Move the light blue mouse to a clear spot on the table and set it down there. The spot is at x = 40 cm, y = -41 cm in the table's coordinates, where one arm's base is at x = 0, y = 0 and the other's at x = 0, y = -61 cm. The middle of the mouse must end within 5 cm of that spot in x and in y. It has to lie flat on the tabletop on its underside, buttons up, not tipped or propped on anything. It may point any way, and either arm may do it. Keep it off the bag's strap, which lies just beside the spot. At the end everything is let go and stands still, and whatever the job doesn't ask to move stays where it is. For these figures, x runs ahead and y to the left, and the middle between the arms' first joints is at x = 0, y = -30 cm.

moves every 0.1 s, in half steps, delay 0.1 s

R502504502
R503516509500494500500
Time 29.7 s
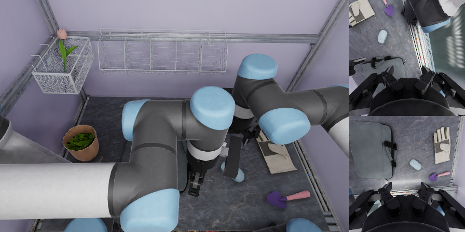C549 R547639338502600499600498493085 L519636307502600501473501404085

R507532517500486500500
R514556527500476500500
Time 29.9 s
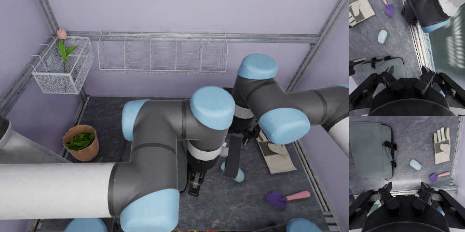C549 R547639338502600500600498494085 L519636307502600501473501404085

R522580536498466500500
R529602543498456502500
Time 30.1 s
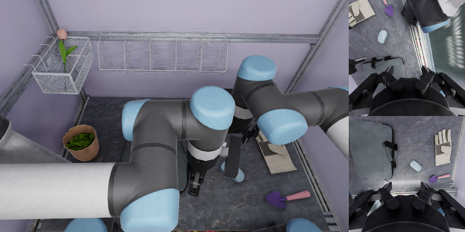C549 R548641340502600500600498498085 L519636307502600501473501404085

R537620547498448502500
R543634546498442502500
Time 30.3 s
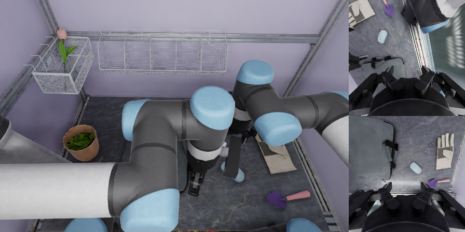C549 R549647343502600500600498507085 L519636307502600501473501404085

R550644541498438502500
R555652533498434502500
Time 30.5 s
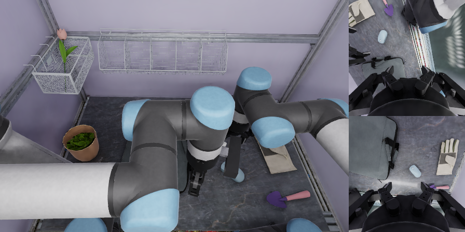C549 R552654346501600500598499519085 L519636307502600501473501404085

R559654524498432502500
R559654514498432502500
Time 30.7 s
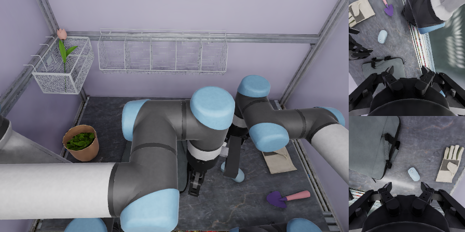C549 R555663349501600500595499532085 L519636307502600501473501404085

R558648503498432502500
R556640495498436502500
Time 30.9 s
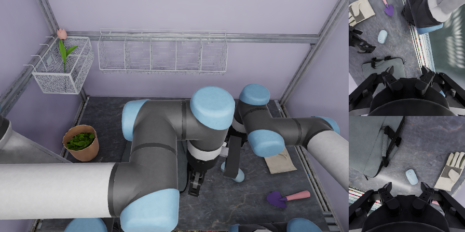C549 R558672350501600500589499545085 L519636307502600501473501404085

R551628486498440502500
R546614481500446500500
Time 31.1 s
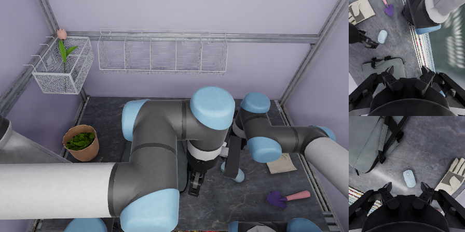C549 R562680350500600500582500557085 L519636307502600501473501404085

R538598478500452500500
R532578479500460500500
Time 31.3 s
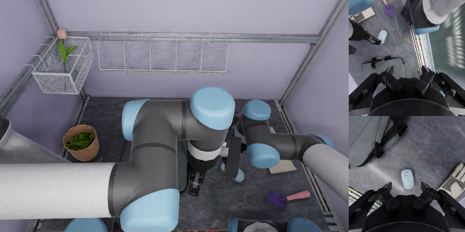C549 R565689349500600500573500568085 L519636307502600501473501404085

R523558482498472500500
R514538486498482500500
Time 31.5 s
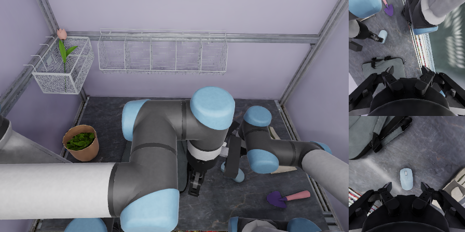C549 R566692349500600501569499573085 L519636307502600501473501404085

R508524489498490500500
R504516490
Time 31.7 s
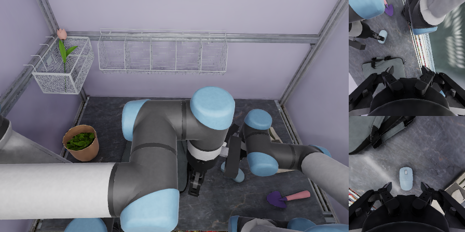C549 R567694348500600501565499576085 L519636307502600501473501404085

R501510492
R501508494
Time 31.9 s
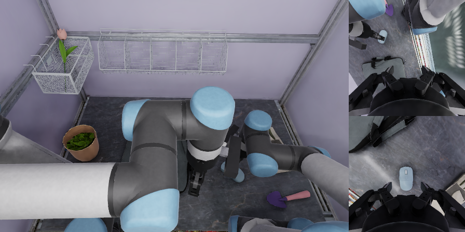C549 R568695348500600501564499577085 L519636307502600501473501404085

R501506494
R501506494
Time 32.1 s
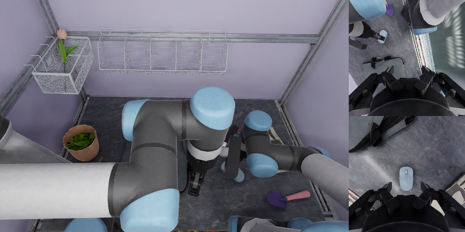C549 R568695348500600501564499577085 L519636307502600501473501404085

R501504496
hold
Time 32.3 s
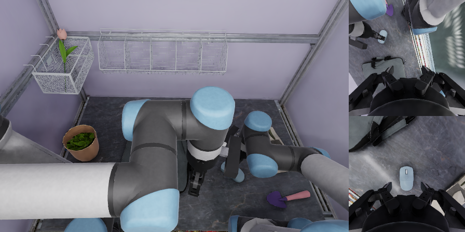C549 R568696347500600500564500577085 L519636307502600501473501404085

hold
hold
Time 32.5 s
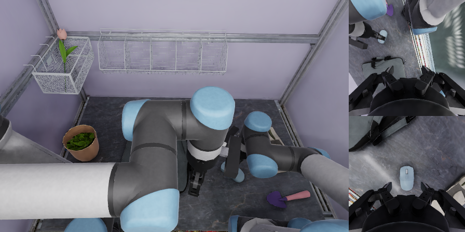C549 R568696347500600500564500577085 L519636307502600501473501404085

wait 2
R502510500
R502518500
R502526500
R502528498
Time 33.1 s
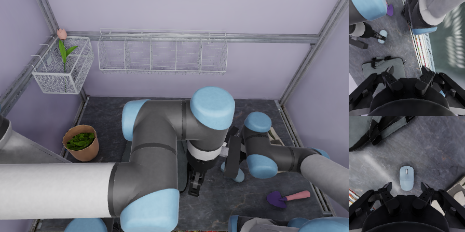C549 R568697347500600500564500577085 L519636307502600501473501404085

R500528498
R500528498
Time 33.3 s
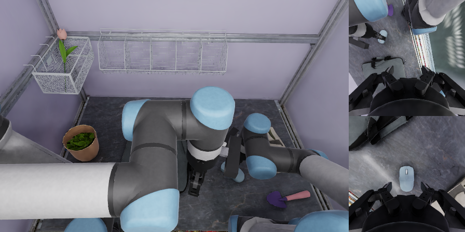C549 R568699347500600500564500577085 L519636307502600501473501404085

R500528498
R500526500
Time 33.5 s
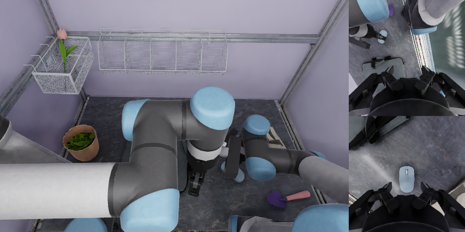C549 R568700347500600500564500577085 L519636307502600501473501404085

R500524500
R500522500
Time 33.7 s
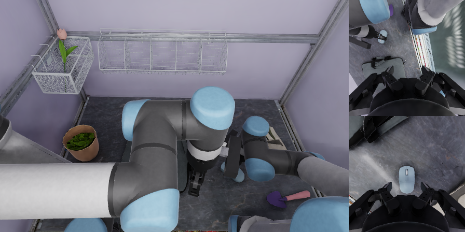C549 R568702347500600500564500577085 L519636307502600501473501404085

R500520500
R500518500
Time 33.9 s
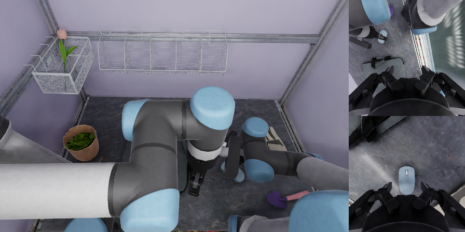C549 R568703347500600500564500577085 L519636307502600501473501404085

R500516500
R500514500
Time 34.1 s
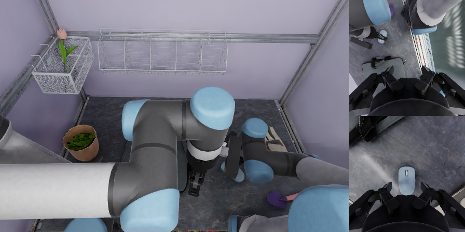C549 R568704347500600500564500577085 L519636307502600501473501404085

R500512498
R500510498
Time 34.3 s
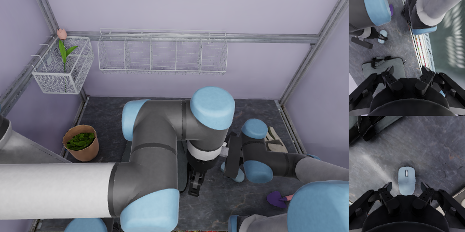C549 R568705347500600500564500577085 L519636307502600501473501404085

R500510498
R500510500
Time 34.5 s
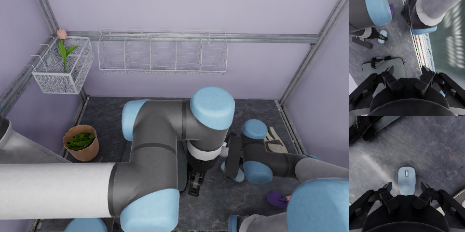C549 R568706347500600500564500577085 L519636307502600501473501404085

R500510500
R500510500
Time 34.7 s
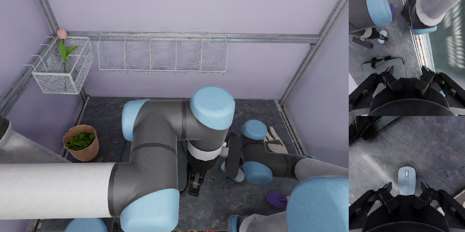C549 R568706347500600500564500577085 L519636307502600501473501404085

R500508500
R500508500
